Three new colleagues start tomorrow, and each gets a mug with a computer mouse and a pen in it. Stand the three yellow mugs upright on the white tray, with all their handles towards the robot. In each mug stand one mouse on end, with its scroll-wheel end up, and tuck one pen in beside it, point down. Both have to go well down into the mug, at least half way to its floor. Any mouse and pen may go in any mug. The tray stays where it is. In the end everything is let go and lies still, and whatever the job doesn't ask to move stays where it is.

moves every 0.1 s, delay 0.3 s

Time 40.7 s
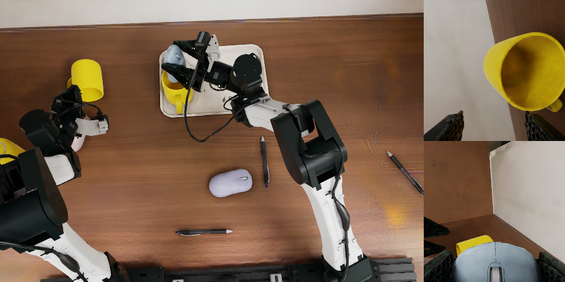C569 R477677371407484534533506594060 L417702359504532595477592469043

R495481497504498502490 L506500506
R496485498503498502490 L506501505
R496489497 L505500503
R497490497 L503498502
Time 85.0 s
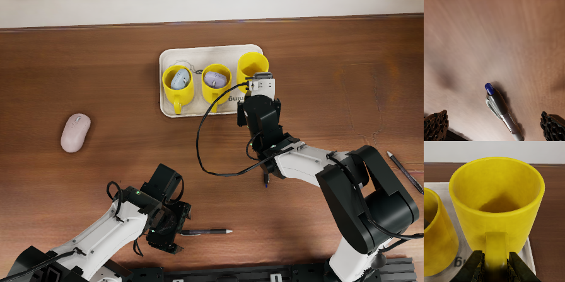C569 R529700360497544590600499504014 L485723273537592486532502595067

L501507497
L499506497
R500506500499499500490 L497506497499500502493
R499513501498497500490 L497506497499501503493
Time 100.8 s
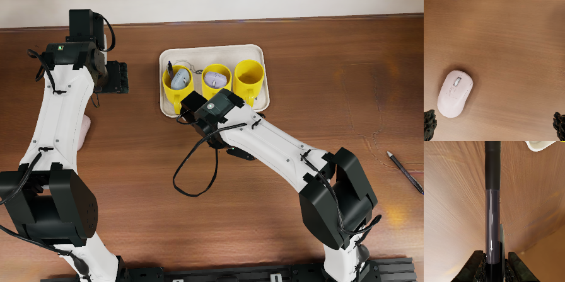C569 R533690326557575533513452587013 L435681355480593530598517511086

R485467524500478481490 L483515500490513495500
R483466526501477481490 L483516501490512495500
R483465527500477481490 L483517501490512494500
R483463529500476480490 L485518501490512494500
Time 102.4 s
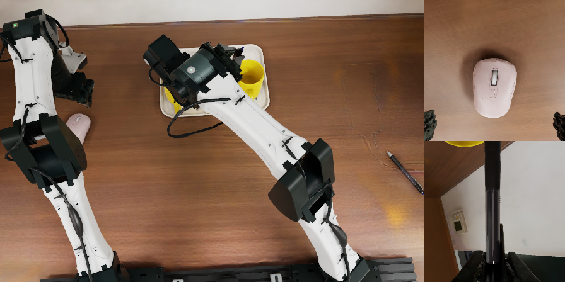C569 R518661364553544573428478566013 L414702354493599489597504478086

R494492510501496496490 L501508500499503497500
R495495506501497498490 L501509500499502497500
R495499503 L501511500499501497500
R496503503 L502512499499501497500
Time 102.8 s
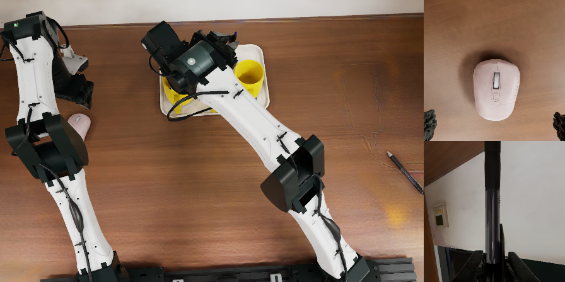C569 R516661370551542575422486561013 L413704354494599486597502475086

R496506502 L502512499
R496507502 L503513497498501497500
R496506502 L503512495498501497500
R497505501 L503510496498501497500
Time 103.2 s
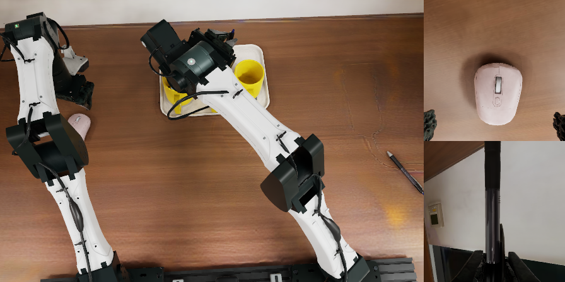C569 R515662371550541576421486560013 L412706355494599487597503474086

R498503500 L503507494498501497500
R498500500 L503504495499501497500
R498498500 L503504495498501497500
R498498500 L503501496499501497500
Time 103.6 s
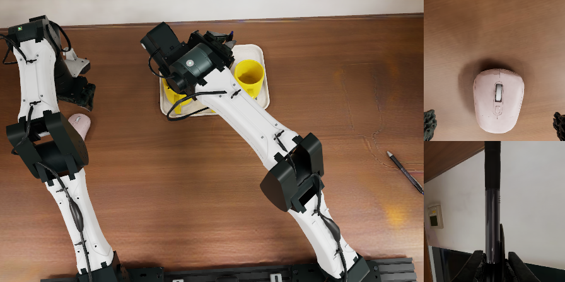C569 R515664371550541576421487560013 L412708355494599486597502474086

R498498500 L503500498
R498498500 L503500498
R499498500 L503500497
R499498500 L503499498
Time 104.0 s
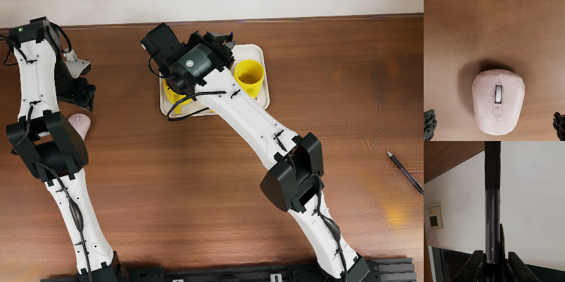C569 R515664371550541576421486560013 L412709355494599486596502474086

R499498500 L502497500
L501495501
L500495502
L500495502
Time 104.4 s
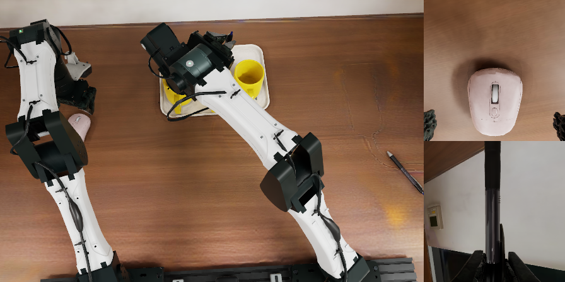C569 R515664372550541576421486560013 L413710354497599484596499473086

L500495501
R499508500 L499504497
R498518500499501499490 L497513493499500500500
R498532499498501498490 L497520490
R497539500 L497526491
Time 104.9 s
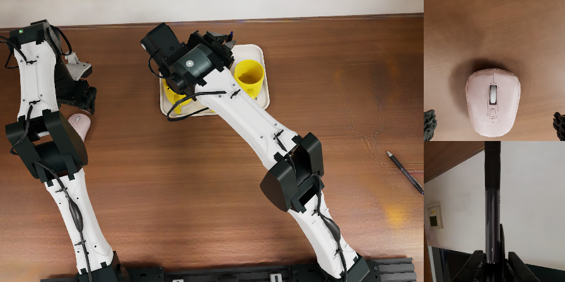C569 R514664372550540577421485560013 L413711354497599485596499473086

R497545501 L498526492
R497542501 L499522493
R497539501 L499515497501501501500
R498539501 L498509500
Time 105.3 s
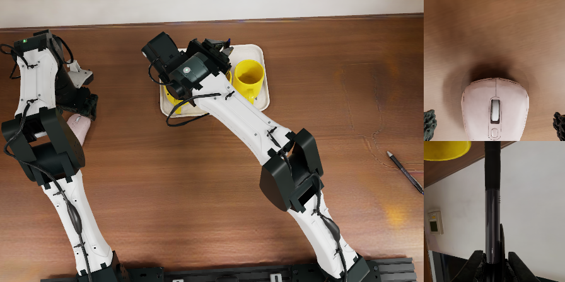C569 R513675373551540576421486560013 L412720351497599483596498474086

R498531501 L498503500
R498523501500500500490 L498499501
R498513501 L498499500
R500507499 L498499500
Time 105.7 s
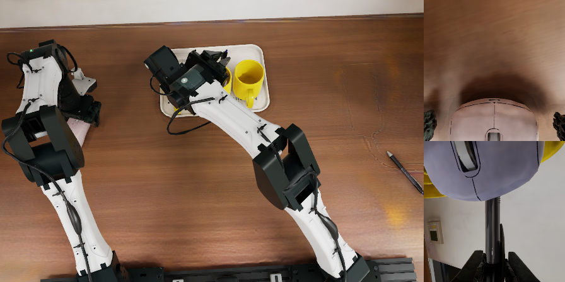C569 R512686374551540576421487560013 L412725351497599484596498473086

R501505498 L498499500501500501490
R501505498 L498499500501500501490
R501504498 L499499499500500501487
R501504498 L499499499500500501492
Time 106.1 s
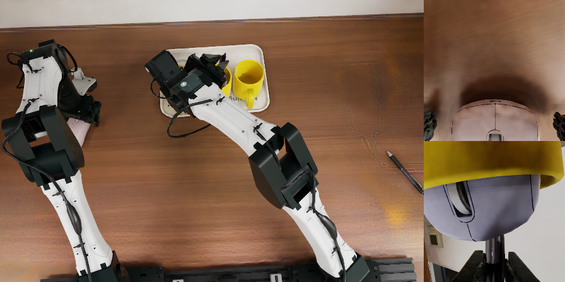C569 R512688375551540576421485560013 L412725351497599485596499473082

R501503499499500500517 L499500499500500501467
R500502499499500500517 L499500499500500501470
R500500500500500500512 L498497504502500501481
L497494508503500502480
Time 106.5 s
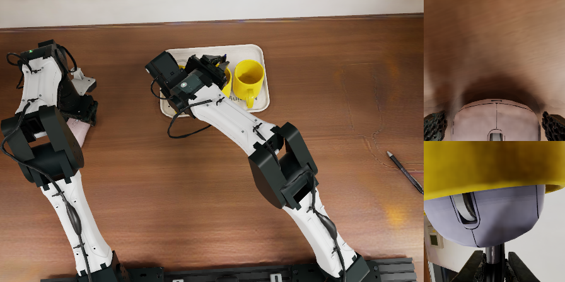C569 R512689375551540576421486560016 L412724351497599485596499473060

L498490504501500501481
L499486500500500500490
R496494497501500501500 L505475501505498501490
R493488494501500502500 L510465503510496502490
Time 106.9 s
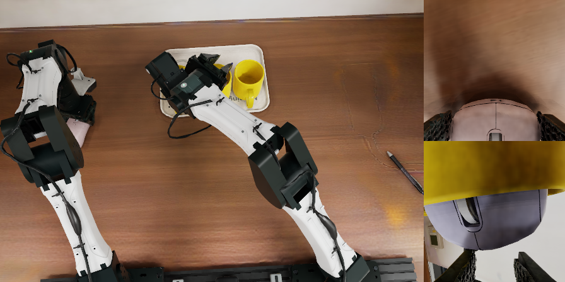C569 R512689375551540576421486560028 L412724351497599485596499473060

R489482486 L518458501514493503490
R483475481504500504500 L525459501516491502490
R482475484505500505500 L527473499511493500490
R494474481506504512500 L532479499509493498490
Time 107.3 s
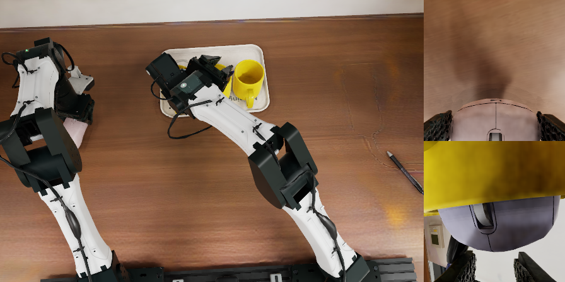C569 R513689372552541574421490561028 L412715350494600493597504475060

R507474477507508517500 L534482499509492498490
R512474477507510519500 L533483499508493498490
R519474476507510522520 L535479502510493498490
R524478476507511524520 L535478503511492498490
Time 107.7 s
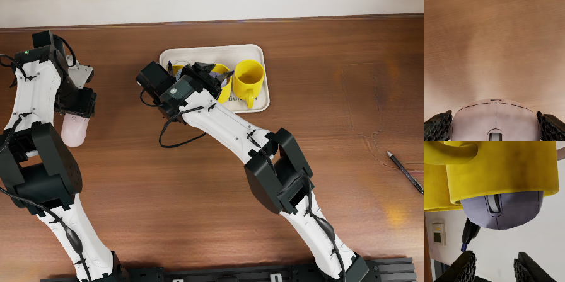C569 R511689366553543573423489563028 L420705349492600506598509481060

R527484476505510523510 L534481501510492498490
R530487479504511523500 L535481502510493498490
R534491480504512523500 L534482503511492499490
R537492481503512523500 L534483503510492499490
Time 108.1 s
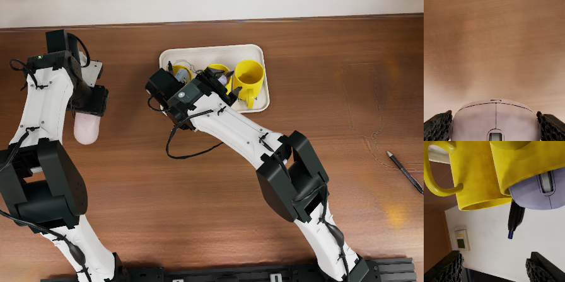C569 R518687357554548569432477569048 L430697349491598518599511487060

R536493481504512522500 L533483503510492500490
R536493481503511522500 L531484504510492501490
R536495480503511521500 L530484504510491501490
R523493486502508517500 L520490502507493501490
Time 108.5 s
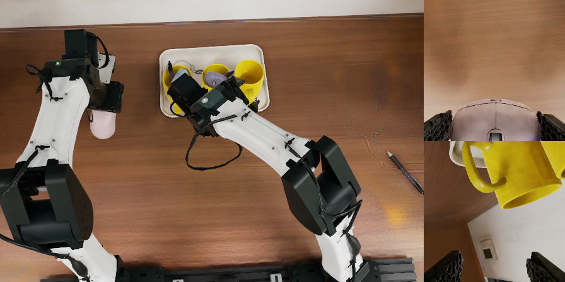C569 R531688350553556563446466577048 L441690350491595531599512492060

R522494487502508517500 L520488505508492501490
R525496485502508518500 L522484508510492501490
R535498481502510519500 L529479510512492501490
R524494487503508515500 L521484507509494501490
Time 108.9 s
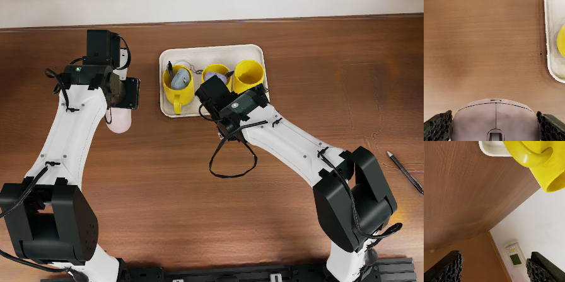C569 R541690344551563558459459581048 L449684351489591540599513498060

R522495486502507515500 L520489507508493501490
R525498485502508516500 L521493508508492502490
R533500481502510518500 L529494509509492502490
R522496487503507515500 L522496507507493502490
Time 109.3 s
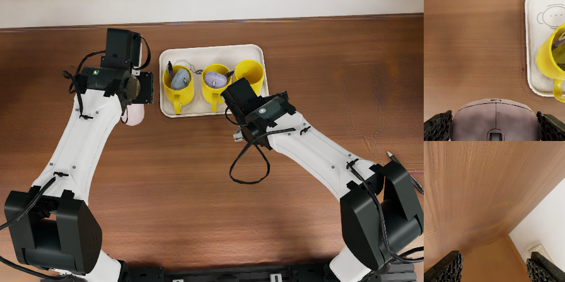C569 R551691339549568554471454584048 L457679353487586549599514503060

R521497487502507515500 L520494507507492502490
R524500485501507516500 L520491509509492503490
R532501482501509518500 L528487511512492503490
R521498487502506515500 L522490511510493502490
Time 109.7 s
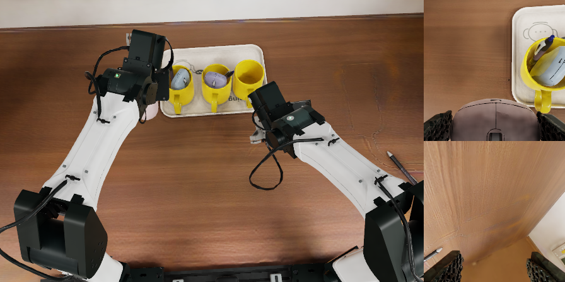C569 R561693334546574549485452586048 L466676354484582555599515507060

R519498487502505515500 L520489512510492502490
R522500486502506516500 L522487515511491502490
R530501482501507517500 L529485517513492503490
R519498488502504514500 L524490515510493502490
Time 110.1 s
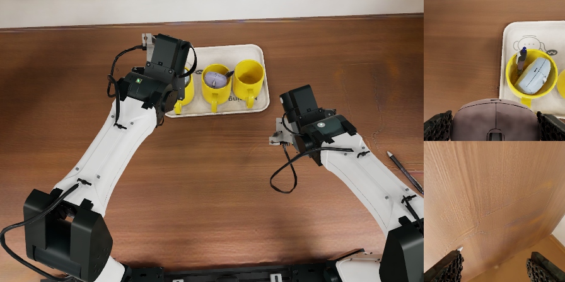C569 R572695328542579544501451587048 L473673355480576562598516512060

R517499488502503514500 L522493514510492503490
R520500487502503515500 L523491516511491503490
R528501484502505516500 L530489517513491503490
R517498490503502513500 L524492514511493502490
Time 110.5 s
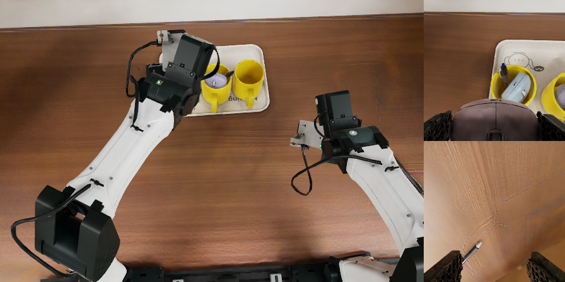C569 R583696322538584539516453587048 L481668357476569569597516517060

R515498491503501514500 L523492514511492502490
R520499490502502515500 L524491515512491503490
R527500488502505516500 L531490517513491503490
R515499492502501513500 L524495513510493502490
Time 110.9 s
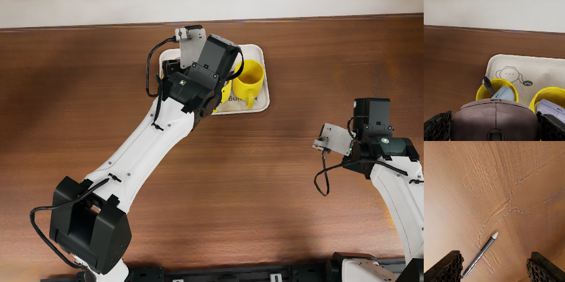C569 R593698317532588535530456585048 L489665360472561574596516523060

R514498492503500514500 L523495513511492502490
R519499490503501515500 L524493514512491503490
R526499488503504516500 L531492516514491503490
R516496496504501512500 L525497511511493502490
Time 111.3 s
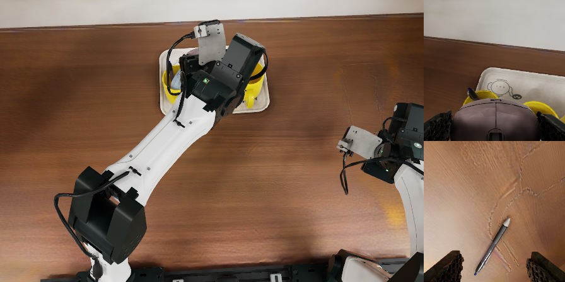C569 R604699312525592531543461581048 L496662363468553579595515528060

R517493500506501512500 L524498511511493502490
R523492498506502513500 L525497513512491503490
R531493495506505515500 L531496514514491503490
R532494495507505516500 L534502512515491503490
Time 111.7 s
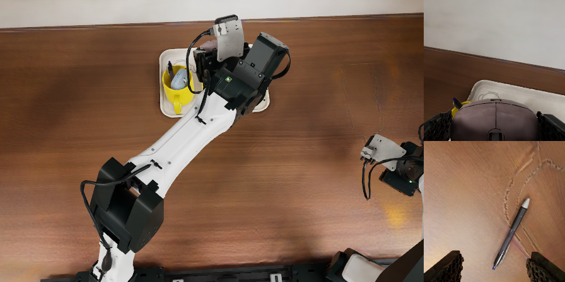C569 R612702305516595526555469577048 L504659366464544582593513534060

R533494496508505516500 L534505512515490503490
R529494499508504514500 L529506511514490504490
R530495500508506515500 L528511510515490503490
R530496500508507515500 L527514508514490504490
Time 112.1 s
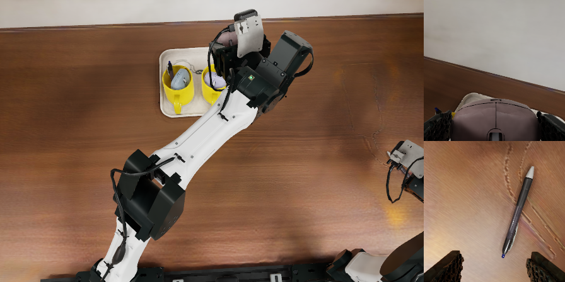C569 R624704298503597524569481570048 L515657370458532585591509541060

R526496502508507512500 L522515505510491505490
R519498506508507511500 L517522502508492506490
R514499510508507511500 L513524501507493505490
R513500510508508511500 L510527500504494507490
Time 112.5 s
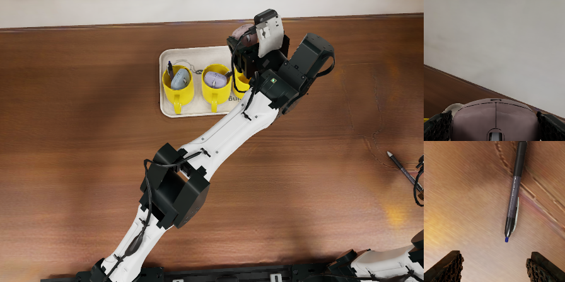C569 R634707294490597524579493561048 L523659374452519586587501549060

R509498510507507509500 L508532498500495509490
R505497512507505505500 L508539498496497510490
R503496514507503502500 L508539498495498509490
R503498514507502501500 L508537498496499507490
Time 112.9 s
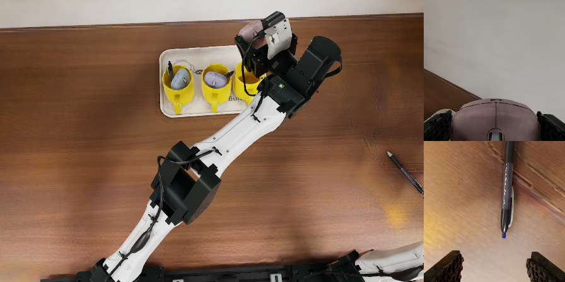C569 R637710293481595525583502556048 L525658375448510585585492553060

R501500513506502501500 L508536498496499506490
R500502513506502502500 L508536498496499506490
R498503511505502502500 L508535499496499506490
R496503511505501503500 L508534499497499505490
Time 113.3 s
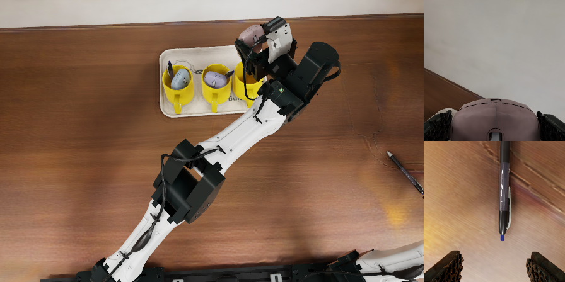C569 R638712294481594527584502554048 L525662375447509584584495553060

R494500510505501503500 L507532498497499505490
R494498510505500503500 L507530498497499505490
R494497510505500503500 L507528497496499505490
R495497510505500503500 L507527497496499505490
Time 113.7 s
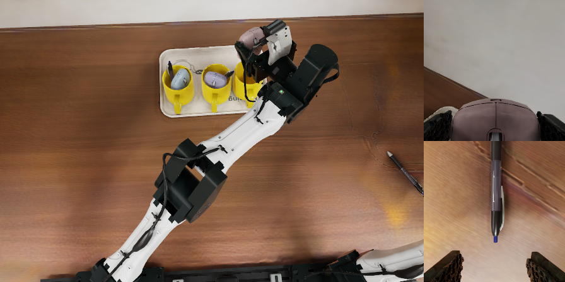C569 R639713295481594527585501553048 L526664376447509584584495554060

R494497510505500503500 L507526498497499504490
R496497508504500502500 L508522498
R497498505503500501500 L507517499
R499499503 L505507499
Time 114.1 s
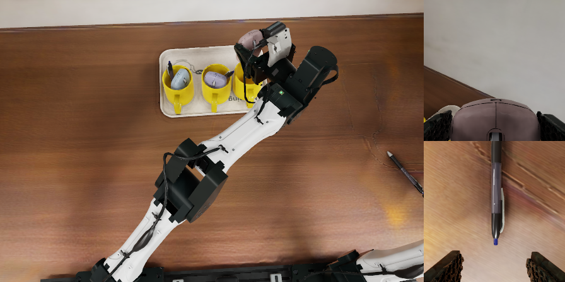C569 R638713296480594529585501553048 L526667375446510584584500554060

L501497500
L499492500
L499495500
L499497500
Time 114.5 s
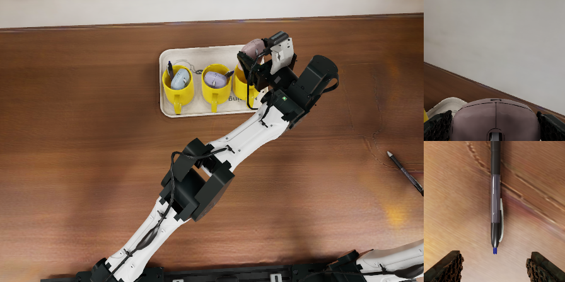C569 R638713297479593532585501553048 L528673375446510584584502554060

L499498500
L499498500
L499498500
L499498500
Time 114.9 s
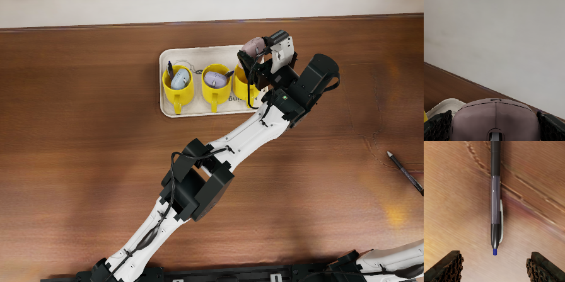C569 R638713297479592532585501553048 L528672375446510583584501555060

L499498500
L499498500
L499498500
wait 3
R498506500499500501500
R496513501
R494520503
R492525503498501503500
R491525503498501503500 L500508500
R492523502498502503500 L500517501500500501490
R496518503 L499530501
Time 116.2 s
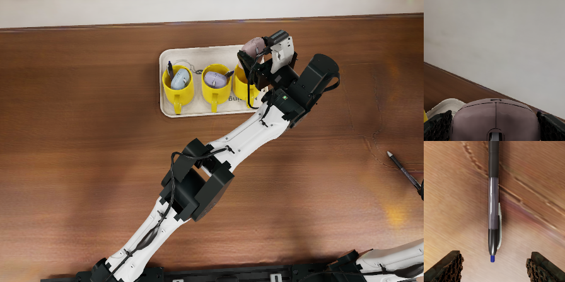C569 R637717299480593532584499554048 L528672375446510583584501555060

R500514504499501501500 L499541500497500504490
R500513504 L499546501496500505490
R497513503 L500549503496500504490
R496512500498501502500 L501553503496500505490
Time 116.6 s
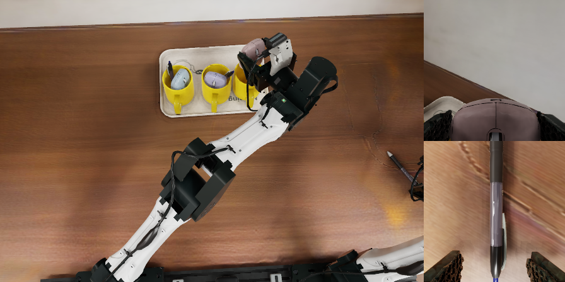C569 R636722301480593532585499553048 L528675375446509584584497554060

R496509499498501503500 L502557503495501505490
R498506498498501502495 L501554502495501506490
R499506498499501502495 L501549502495501505490
R499505498499500502487 L501542502494501506490
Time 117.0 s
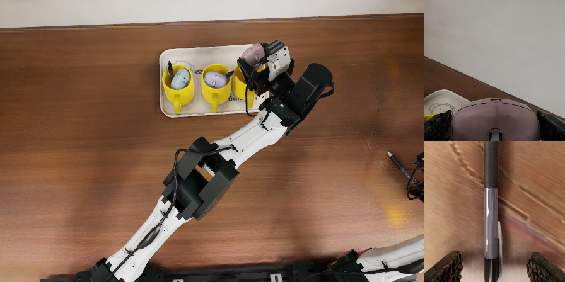C569 R636724302481593533585499553048 L528682375446508584584495554060

R499506499499500502489 L501536501495501505490
R499504499499500501482 L501530501495501504490
R500502500499500500487 L502527501496502504490
R500502499499500501474 L502526501497502503490
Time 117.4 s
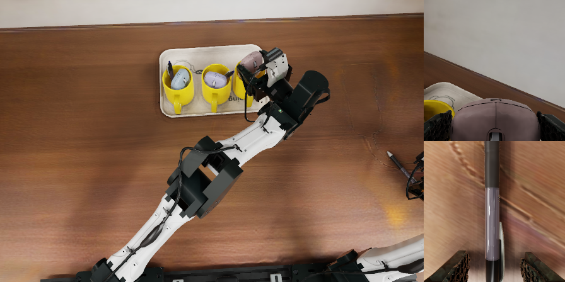C569 R635725302480593532585500553033 L528687375446508583584496555060

R500502499499500501480 L502525501496501503490
R503499501500500499488 L501525501495501504514
R505497502500500498488 L501517502498501501509
R508482504501500497488 L502502502501501498506
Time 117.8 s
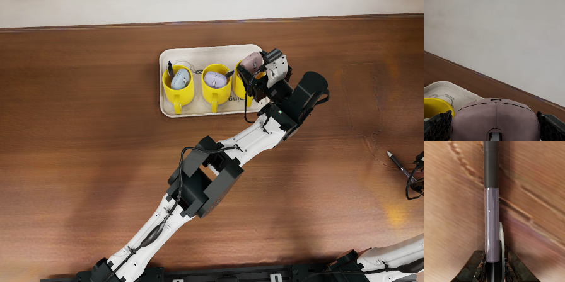C569 R635725302480592532585500553013 L528690375446508583584499555060

R511468507502501495490 L501494501
R513468508503501494490 L500495501
R509466511499506497490 L504487497502500498500
R501465511494510502490 L507479494504500496500
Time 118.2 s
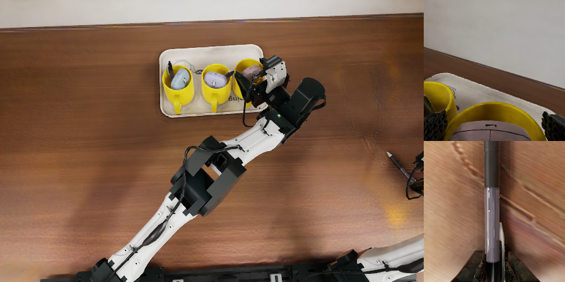C569 R635724301478593531585503553013 L528696375446510584584503554069

R494466514490514505490 L510479485503499497500
R492468517489517505490 L513479478503499498500
R487470518488519505490 L510473471502501495500
R483472519488520506490 L503468468501503493500
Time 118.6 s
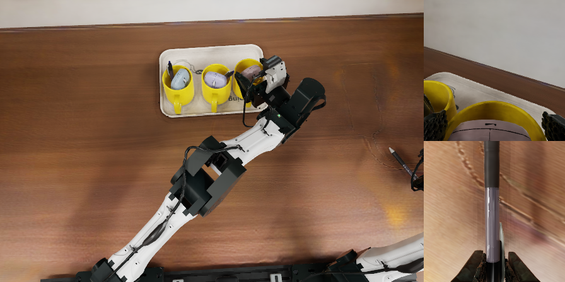C569 R632717303474593525588512547013 L528696375446510584584503554069

R480473519487521507490 L492462470501504490500
R478473520487521507490 L486463474501505488500
R476475521487521508490 L480468474498505490500
R473477521487521509490 L477474474496506492500
